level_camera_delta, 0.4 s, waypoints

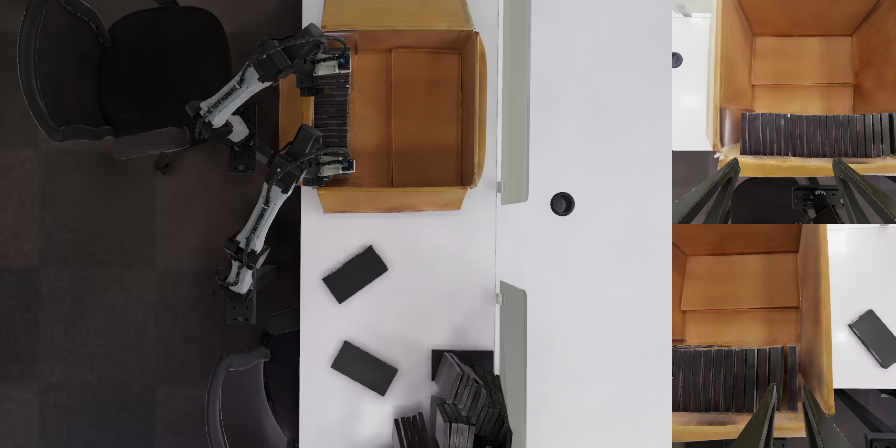R -73 1740 132, 52 86 1, 0 1 -100, 26. L -85 1675 371, 48 88 0, 0 0 -100, 93. Camera 1991, -4 100 -1, 100 4 0

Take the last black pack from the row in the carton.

R497573490498501524499 L500500499499500500500
